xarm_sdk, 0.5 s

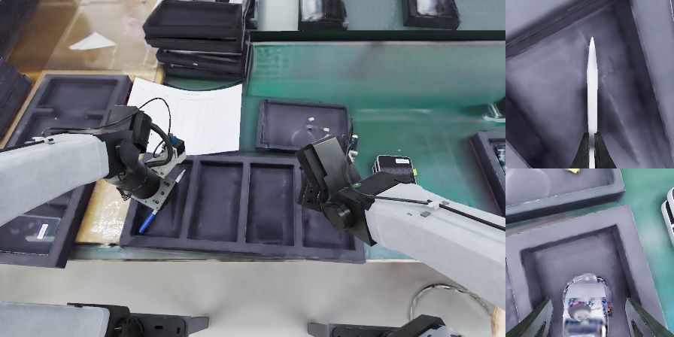R 283 -139 42, 48 -14 -87, -27 -96 0, 70. L 267 220 21, 12 -5 -99, -41 -91 0, 6. Camera 54 2 572, 47 4 -88, 5 -100 -2
right.set_servo_cartesian([282.9, -139.1, 41.8, 179.8, -29.7, -15.5])
right.set_gripper_position(642)
left.set_servo_cartesian([266.8, 219.9, 21.0, -180.0, -7.3, -24.0])
left.set_gripper_position(59)

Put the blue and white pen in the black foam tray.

right.set_servo_cartesian([277.6, -138.6, 38.7, 179.7, -29.2, -15.0])
right.set_gripper_position(643)
left.set_servo_cartesian([272.4, 219.4, 24.4, -179.7, -8.8, -25.0])
left.set_gripper_position(280)
